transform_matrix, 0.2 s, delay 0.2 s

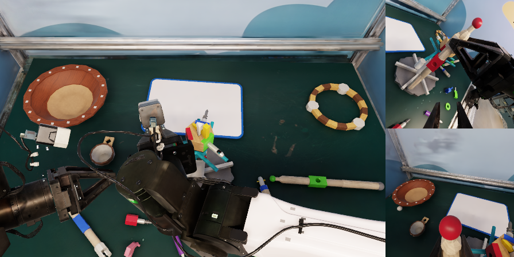R 280 72 263, 92 25 -30, 27 -96 3, 18. L 206 157 234, 45 -86 -24, -52 -47 71, 23. Camera 4 10 703, 54 -1 -84, -1 -100 1
right matrix: 0.278 0.272 0.921 0.280 0.107 -0.962 0.251 0.072 0.955 0.029 -0.296 0.263; gripper: 0.018
left matrix: 0.726 -0.525 0.445 0.206 0.189 -0.470 -0.862 0.157 0.661 0.710 -0.242 0.234; gripper: 0.023

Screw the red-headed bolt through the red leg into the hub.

right matrix: 0.254 0.246 0.936 0.282 0.063 -0.969 0.238 0.070 0.965 -0.001 -0.261 0.275; gripper: 0.000
left matrix: 0.725 -0.526 0.445 0.206 0.188 -0.470 -0.862 0.157 0.663 0.709 -0.242 0.234
